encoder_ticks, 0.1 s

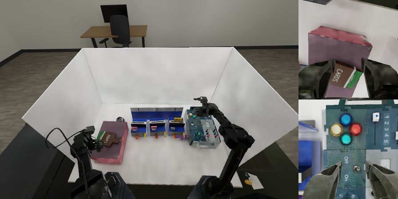R joints -6 19 6 2 44 -5, 501 -326 176, 36 0 -93, -2 -100 0, 38. L joints 36 -27 48 -4 65 25, 179 406 228, 9 2 -100, -19 98 0, 49. Camera -123 36 1010, 69 4 -72, 3 -100 -3
1977,2259,2112,2075,2544,1986,38,2453,1738,2589,2007,2792,2337,49

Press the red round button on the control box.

1987,2223,2135,2070,2553,1998,40,2453,1738,2589,2007,2792,2337,50
